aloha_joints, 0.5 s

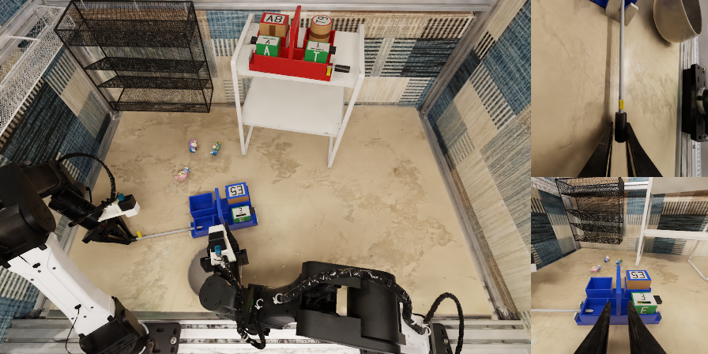R joints 81 125 56 59 68 9, 231 113 115, 98 20 -8, 20 -98 0, 23. L joints 33 124 78 -81 21 111, 236 386 27, -29 -61 -74, -87 -17 47, 13. Camera -2 0 744, 52 1 -86, 0 -100 -1
[0.572, 2.164, 1.366, -1.411, 0.367, 1.940, 0.14, 1.406, 2.179, 0.984, 1.022, 1.195, 0.159, 0.25]

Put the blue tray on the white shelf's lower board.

[0.572, 2.164, 1.365, -1.411, 0.367, 1.940, 0.00, 1.322, 2.258, 1.050, 1.094, 1.089, 0.108, 0.24]
